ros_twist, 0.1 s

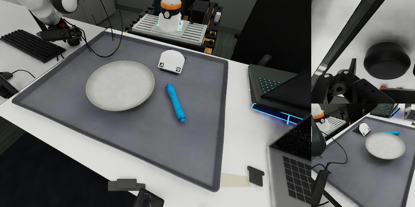R 435 -449 5, -40 -21 -89, 53 -85 -3, 88. Camera 900 303 421, -51 -22 -83, -42 91 2

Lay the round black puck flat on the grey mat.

twist: {linear: {x: 0.000, y: 0.000, z: 0.000}, angular: {x: 0.00, y: 0.00, z: 0.00}}
gripper: {position: 0.088}
